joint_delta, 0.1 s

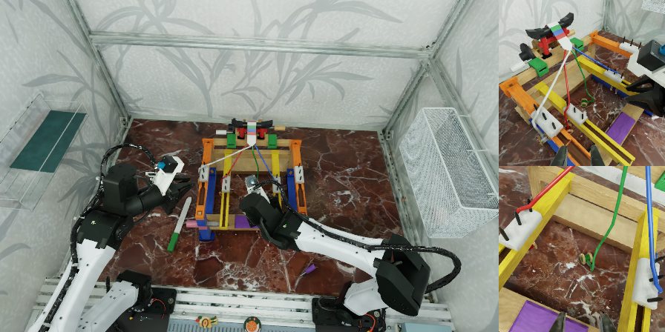R joints 59 82 55 -18 35 17, 277 -27 170, 78 21 -59, 38 -91 18, 25. L joints -10 44 52 -32 31 14, 246 162 297, 65 -66 -37, -71 -70 -1, 16. Camera -155 -23 967, 57 3 -82, 6 -100 0

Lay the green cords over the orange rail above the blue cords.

R516569532514586591501 L500500500500500500501
